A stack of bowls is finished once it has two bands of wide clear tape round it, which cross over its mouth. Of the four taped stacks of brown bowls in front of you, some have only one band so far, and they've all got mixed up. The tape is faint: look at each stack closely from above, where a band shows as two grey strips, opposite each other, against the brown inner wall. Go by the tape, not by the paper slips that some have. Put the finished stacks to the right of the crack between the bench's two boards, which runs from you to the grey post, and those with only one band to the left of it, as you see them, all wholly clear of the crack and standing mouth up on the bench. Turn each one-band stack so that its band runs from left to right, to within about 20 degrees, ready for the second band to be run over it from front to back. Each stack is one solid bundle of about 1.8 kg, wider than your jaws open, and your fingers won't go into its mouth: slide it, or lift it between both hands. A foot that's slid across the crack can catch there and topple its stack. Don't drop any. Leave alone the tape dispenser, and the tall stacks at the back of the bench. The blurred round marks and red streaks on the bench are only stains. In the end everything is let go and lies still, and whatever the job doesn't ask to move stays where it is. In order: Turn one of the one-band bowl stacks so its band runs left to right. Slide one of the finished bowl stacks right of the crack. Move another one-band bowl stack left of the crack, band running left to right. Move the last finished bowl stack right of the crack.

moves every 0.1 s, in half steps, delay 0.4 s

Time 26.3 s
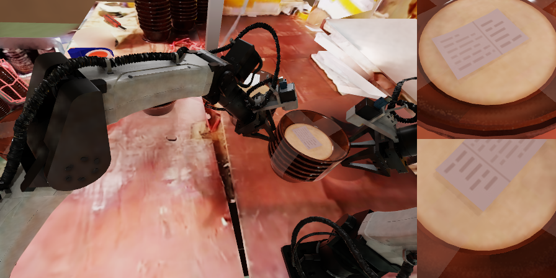C551 R588584312450582527548500588059 L550585326580556478473500404033

R481498470488494511500 L481552473486500520500
R478498471488494511500 L478554473485500521500
R483496467488500511500 L470552477485498521500
R489494467487506510500 L466548479483496523500
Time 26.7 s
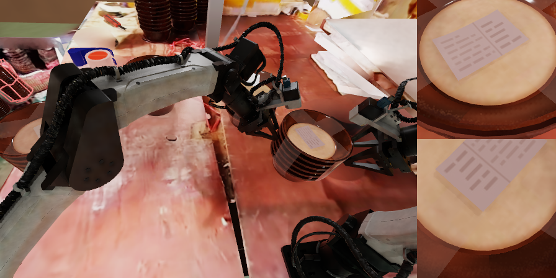C551 R588584312450582527548500588059 L551585326579556477472500404033

R493492465487508510500 L459548481483494523500
R498492472489508507500 L456540484485492521500
R501490474490510505500 L455530485487492521500
R502490476492510503500 L460506492491492516500
